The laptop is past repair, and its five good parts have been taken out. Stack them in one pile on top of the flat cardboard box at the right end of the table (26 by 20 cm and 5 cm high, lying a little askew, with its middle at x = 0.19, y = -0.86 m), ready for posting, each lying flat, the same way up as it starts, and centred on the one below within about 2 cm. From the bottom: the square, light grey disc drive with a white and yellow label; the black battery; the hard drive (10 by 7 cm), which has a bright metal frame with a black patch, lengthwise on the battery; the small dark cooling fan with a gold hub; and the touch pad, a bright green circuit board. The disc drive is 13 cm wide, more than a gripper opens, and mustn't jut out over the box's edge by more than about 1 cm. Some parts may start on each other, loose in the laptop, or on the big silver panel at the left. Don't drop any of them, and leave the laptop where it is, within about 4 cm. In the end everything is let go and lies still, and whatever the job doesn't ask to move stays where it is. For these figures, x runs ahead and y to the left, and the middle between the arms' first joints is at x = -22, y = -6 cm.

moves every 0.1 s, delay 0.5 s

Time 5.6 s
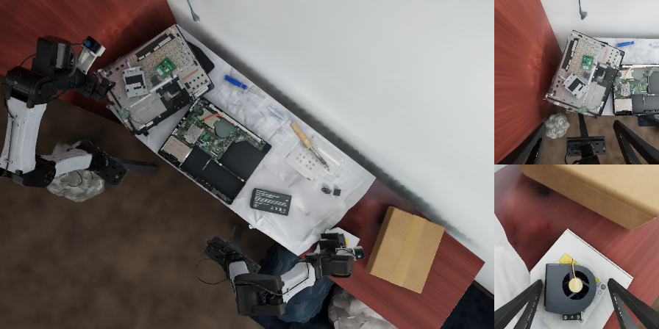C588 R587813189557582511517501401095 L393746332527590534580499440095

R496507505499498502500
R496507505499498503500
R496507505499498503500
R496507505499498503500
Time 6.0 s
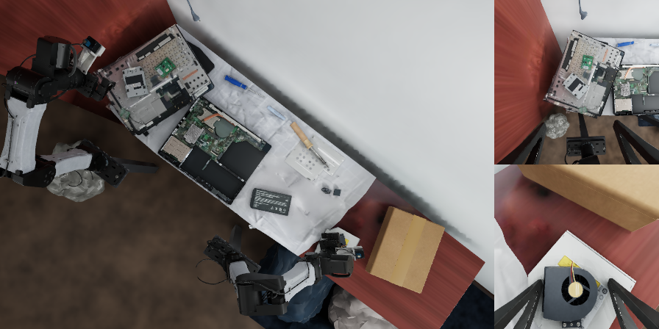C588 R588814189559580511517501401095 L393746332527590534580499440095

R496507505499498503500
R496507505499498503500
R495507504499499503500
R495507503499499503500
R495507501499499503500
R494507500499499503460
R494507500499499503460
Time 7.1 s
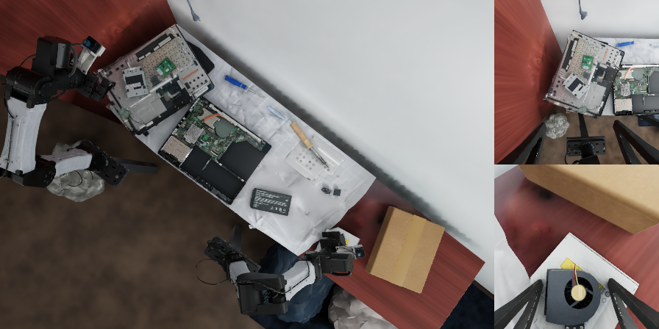C588 R589814191560580511518501402086 L393746332527590534580499440095

R494507498499500504490
R494507498499500504490
R494507498499500504490
R494507498499500503490
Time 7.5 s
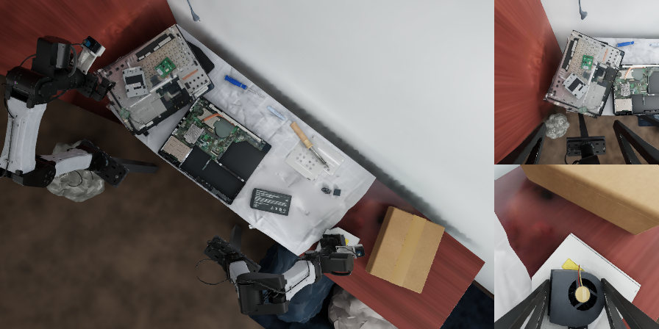C588 R589814191560579512518501402073 L393746332527590534580499440095

R494507498499500503490
R494507498499500503490
R494507498499500503490
R494507498499500503490
R494496498499500503490
R494484498499500503490
R488468501499500503490
R483452504
R471452514
R464458523501500494490
R453479527501501494490
R445498525501502496490
R450507521502504496490
R458507520503505494490
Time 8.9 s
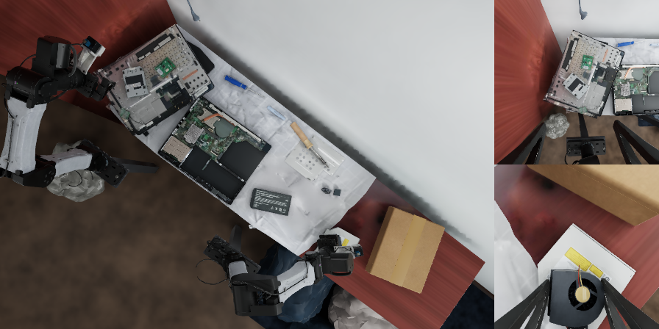C588 R584810192554584511518501402073 L393746332527590534580499440095

R479506516504506492490
R497505514504507490490
R515500510505507489490
R524498509505506489490
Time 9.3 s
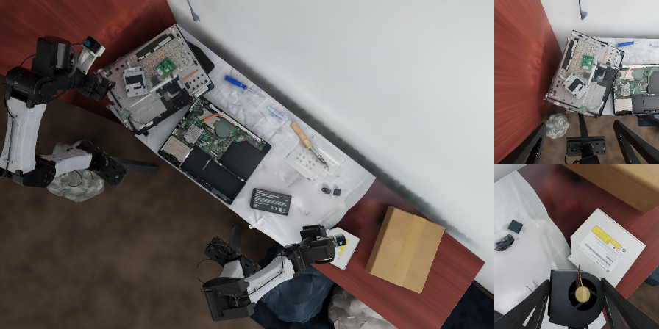C588 R567807201553584512523499403073 L393746332527590534580499440095

R523492507506504490490
R520488506506503490490
R517484505505503491490
R514485504505502492490
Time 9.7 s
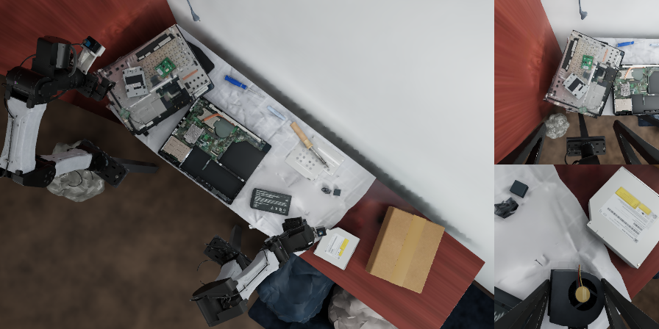C588 R554814206551585510523497403073 L393746332527590534580499440095

R512486503504502493490
R512486503504502493490
R512486504504502493490
R512486504504502493490
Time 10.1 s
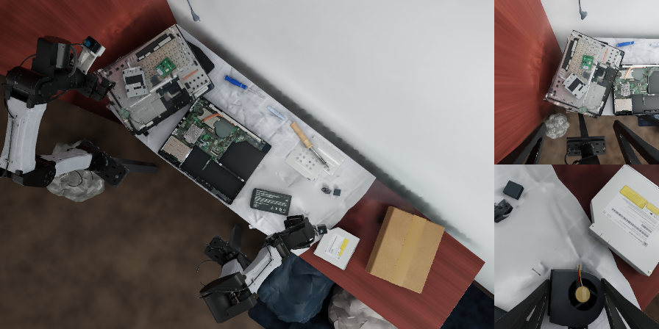C588 R557817207554584509521498402073 L393746332527590534580499440095

R512486503504502493490
R513486503504502493490
R513486503504502493490
R512486503504502493490
R512486504504502493490
R512486504504502493490
R512486503504502493490
R512486503504502493490
R512486503504502493490
R512486503504502493490
R512486503504502493490
R512486503504502493490
R512486504504502493490
R512486503504502493490
R511487503504501493490
R510488503503501493490
R510488503503501494490
R509489502503501494490
R508489502503501495490
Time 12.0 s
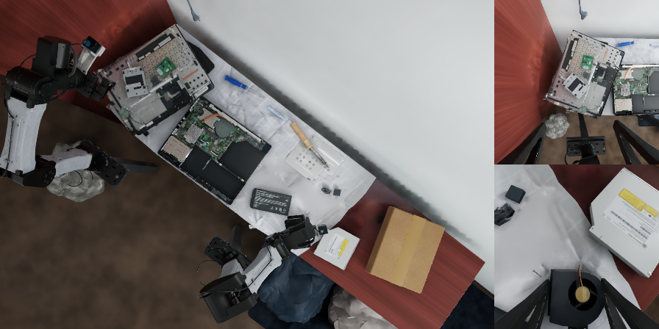C588 R557816207554583510520498402073 L393746332527590534580499440095

R508489502503501495490
R508494502503501495490
R508497501503501495490
R508500501503501495490
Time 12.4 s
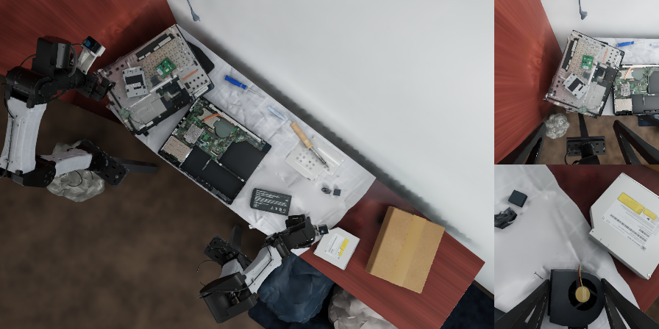C588 R558816208555583510520499402073 L393746332527590534580499440095

R507501501502501496490
R508500501502501496490
R509500501503501495490
R507503500502501496490
R505503499502501497490
R502502498501501498522
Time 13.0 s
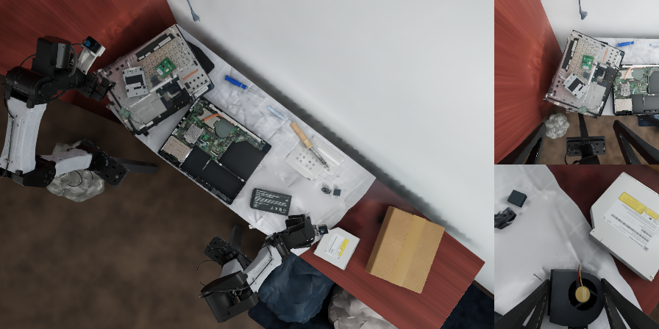C588 R558817208556582510520499402073 L393746332527590534580499440095

R500502497500501499522
R499502497500501500518
R499502497
R499502497
